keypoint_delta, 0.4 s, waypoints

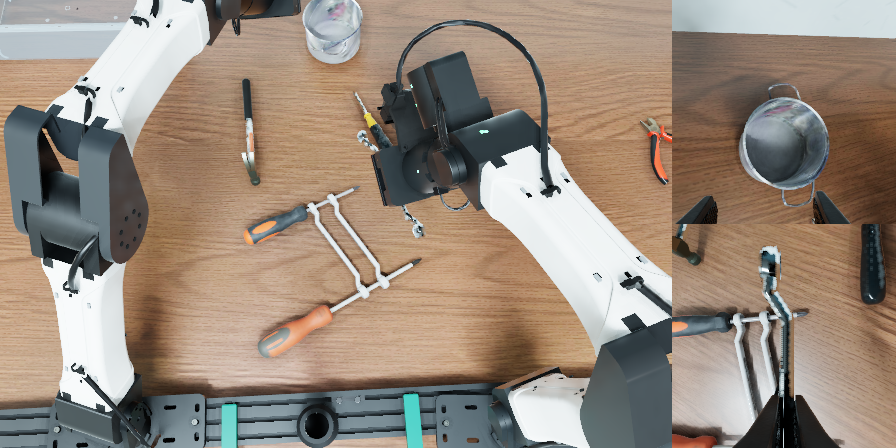R 58 703 316, -38 89 27, 89 27 36, 8. L -80 664 582, 35 70 62, 93 -31 -18, 42. Camera 841, -1 94 34, 100 2 0

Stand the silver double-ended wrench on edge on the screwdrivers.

R512501472547514518533501514 L533520520463527503448498503
